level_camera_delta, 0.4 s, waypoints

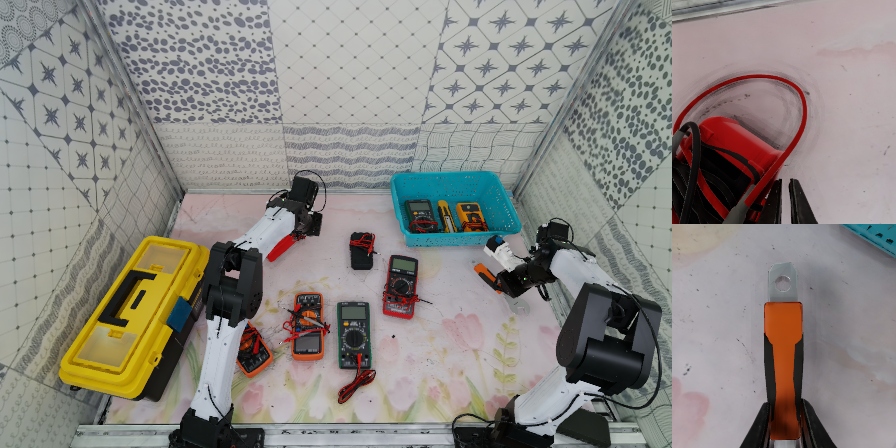R 441 823 465, -18 94 31, 85 -1 52, 21. L -79 839 667, 12 86 50, 98 -2 -19, 8. Camera 889, 0 78 63, 100 -1 0

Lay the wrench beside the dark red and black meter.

R439466460500479500479 L490506487495498503499
